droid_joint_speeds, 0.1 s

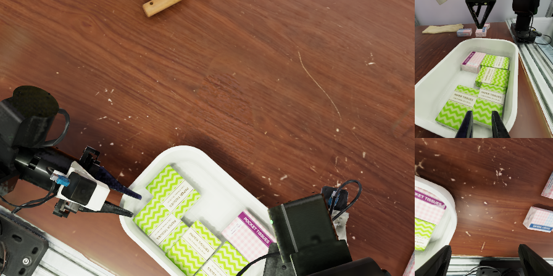R joints 45 84 62 -70 10 29, 186 -156 115, 9 -15 -98, 27 -95 17, 77. L joints -12 65 6 10 66 50, 147 118 78, 8 -95 -31, -100 -6 -6, 20. Camera 161 -7 774, 18 10 -98, 49 -87 0

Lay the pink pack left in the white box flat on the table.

[0.33, 0.20, 0.17, 0.09, 0.08, 0.98, 0.21, 0.00, -0.02, 0.00, -0.01, 0.00, 0.00, 0.79]
